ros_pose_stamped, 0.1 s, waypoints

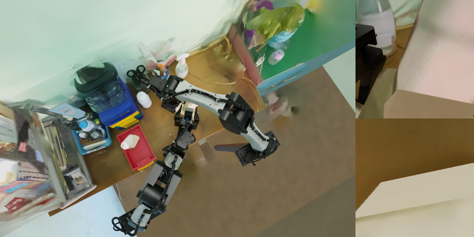R 381 -62 15, -3 2 -100, 50 -87 -3, 60. L 321 -110 47, 76 -62 -19, -64 -77 0, 65. Camera 189 23 928, 13 -7 -99, -48 -88 0
right_pose: {position: {x: 0.3806, y: -0.0618, z: 0.0155}, orientation: {x: -0.966, y: -0.257, z: 0.012, w: 0.011}}
right_gripper: {position: 0.0602}
left_pose: {position: {x: 0.3211, y: -0.1103, z: 0.0468}, orientation: {x: 0.727, y: -0.262, z: 0.598, w: 0.213}}
left_gripper: {position: 0.0649}

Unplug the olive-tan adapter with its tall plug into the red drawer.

right_gripper: {position: 0.0194}
left_pose: {position: {x: 0.3172, y: -0.1071, z: 0.0337}, orientation: {x: 0.755, y: -0.280, z: 0.559, w: 0.199}}
left_gripper: {position: 0.0639}
